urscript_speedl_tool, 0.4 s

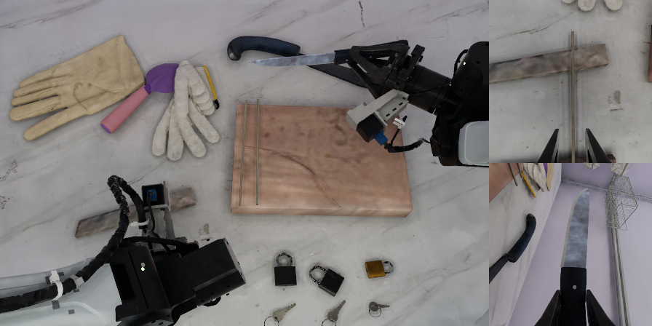R 185 577 470, -84 5 55, -14 -98 -12, 26. L -104 676 189, -9 82 56, 99 1 14, 25. Camera 723, 2 90 44, 100 -2 0

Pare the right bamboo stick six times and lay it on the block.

speedl(in_tool([0.000, 0.000, 0.000, 0.00, 0.00, 0.00]), a=5) # right
rq_move(255) # right
speedl(in_tool([-0.024, 0.004, 0.035, 0.01, 0.00, -0.02]), a=5) # left
rq_move(189) # left
